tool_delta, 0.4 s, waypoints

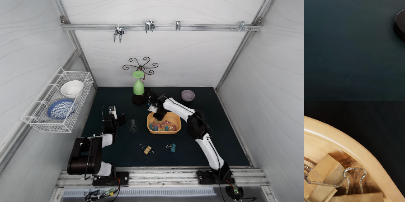R 66 829 528, 1 99 15, 56 -13 82, 33. L -247 778 512, -6 42 90, 99 -7 10, 88. Camera 880, 1 77 64, 100 -1 0

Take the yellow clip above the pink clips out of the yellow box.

R498501503501501499490 L500500500500500500501
